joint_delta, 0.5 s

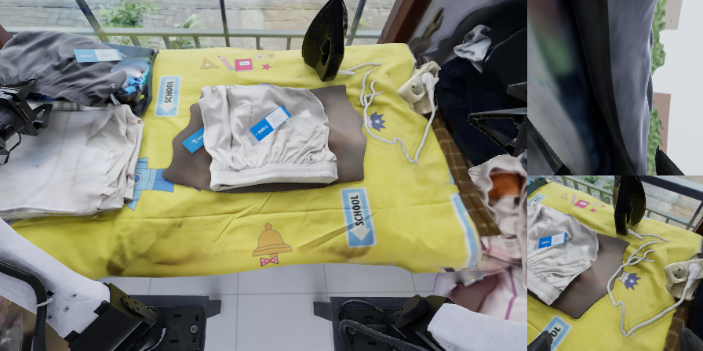R joints -42 84 77 -64 -54 -65, 313 -329 252, 70 47 -54, 55 -83 -2, 92. L joints 47 134 84 23 53 -68, 483 548 79, 95 -16 -27, 27 -4 96, 55. Camera 56 14 562, 41 1 -91, 1 -100 -1

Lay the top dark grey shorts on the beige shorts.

R500500500500500500501 L494491495483493496457
